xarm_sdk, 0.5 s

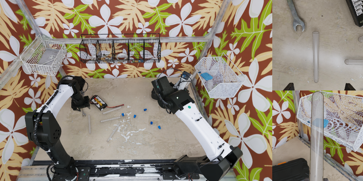R 311 -310 376, 65 -71 -27, -73 -68 0, 14. L 348 275 137, 4 0 -100, 25 -97 1, 54. Camera -124 -64 874, 65 0 -76, -2 -100 -1
right.set_servo_cartesian([310.9, -310.4, 375.6, 179.0, -74.4, -46.2])
right.set_gripper_position(128)
left.set_servo_cartesian([348.1, 274.9, 136.6, 179.3, -2.2, 14.6])
left.set_gripper_position(496)

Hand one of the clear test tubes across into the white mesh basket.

right.set_servo_cartesian([325.8, -317.5, 376.1, 152.5, -69.3, -18.4])
right.set_gripper_position(0)
left.set_servo_cartesian([346.5, 275.7, 134.9, 179.5, -1.8, 14.7])
left.set_gripper_position(488)
